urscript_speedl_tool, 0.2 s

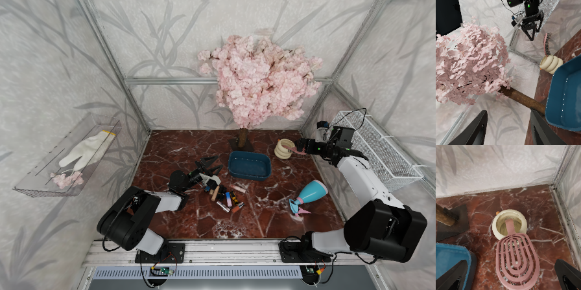R 436 569 479, -6 62 78, 99 13 -3, 95. L -2 562 367, 84 -19 51, 36 89 -26, 54. Camera 797, 0 77 64, 100 0 0

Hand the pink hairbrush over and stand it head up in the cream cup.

speedl(in_tool([0.000, 0.000, 0.000, 0.00, 0.00, 0.00]), a=5) # right
rq_move(0) # right
speedl(in_tool([0.000, 0.000, 0.000, 0.00, 0.00, 0.00]), a=5) # left
rq_move(111) # left
